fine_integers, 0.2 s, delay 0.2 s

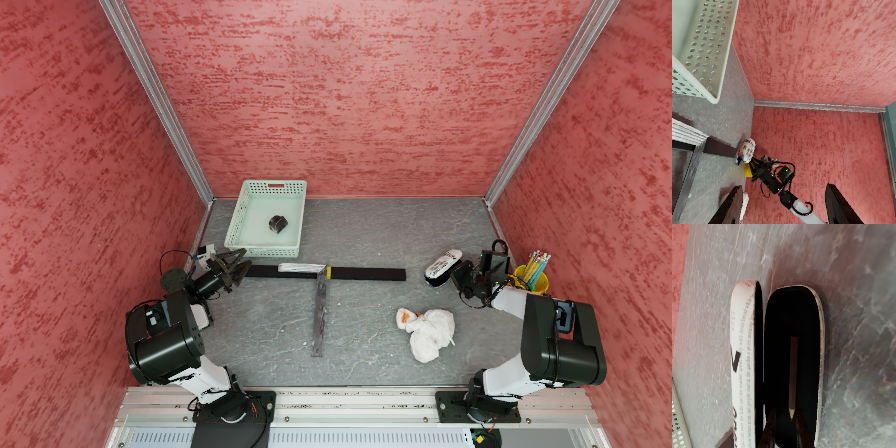R 366 -326 53, 68 17 -72, -57 -50 -65, 14. L 336 306 188, 70 -72 0, 1 1 100, 54. Camera -118 47 899, 63 0 -78, 0 -100 0
36633,-32580,5349,-22281,11847,-7625,1352,33605,30634,18829,14830,6111,5922,5444

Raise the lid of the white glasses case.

37626,-31825,3143,-22230,12208,-7549,2156,33607,30630,18799,14827,6120,5909,5512
